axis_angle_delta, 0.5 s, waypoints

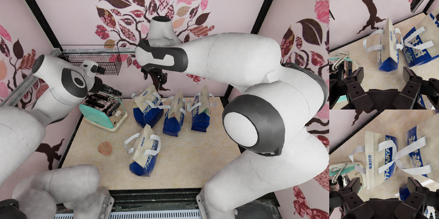R 498 1 374, 11 17 -98, -52 -83 -21, 85. L 421 196 378, 46 -41 -79, -53 -84 12, 72. Camera -133 -54 881, 65 -1 -76, -2 -100 -1

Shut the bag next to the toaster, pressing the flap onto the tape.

right position: 0.0 0.0 0.0; gripper: 8.5
left position: -0.6 0.3 -0.4; rotation: 0.85 0.51 0.17 0.5
